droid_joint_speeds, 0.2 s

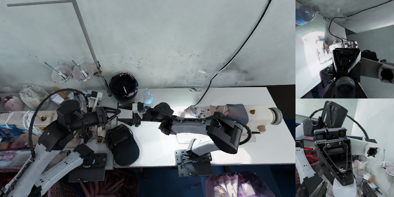R joints 58 76 31 62 -31 -2, 126 80 314, -1 97 25, 98 -4 18, 53. L joints -36 31 48 -35 30 -64, 126 90 320, 36 -89 -26, -17 -34 93, 29. Camera -192 -27 924, 54 -3 -84, -5 -100 0

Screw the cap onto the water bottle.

[-0.02, 0.10, -0.11, 0.38, 0.01, 0.08, 0.44, 0.00, 0.03, 0.04, -0.05, 0.00, 0.02, 0.81]
